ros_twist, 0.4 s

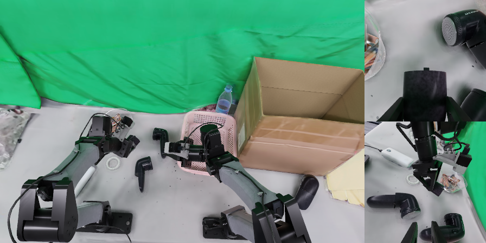R 225 14 165, 17 92 -35, 94 -5 32, 19. L 292 184 74, 47 -32 -82, -46 -88 8, 53. Camera -109 -40 877, 55 0 -84, 4 -100 2

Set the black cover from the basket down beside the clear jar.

right_twist: {linear: {x: -0.005, y: 0.019, z: -0.004}, angular: {x: -0.13, y: 0.32, z: -0.14}}
right_gripper: {position: 0.020}
left_twist: {linear: {x: 0.004, y: 0.027, z: -0.059}, angular: {x: -0.01, y: 0.02, z: -0.01}}
left_gripper: {position: 0.048}
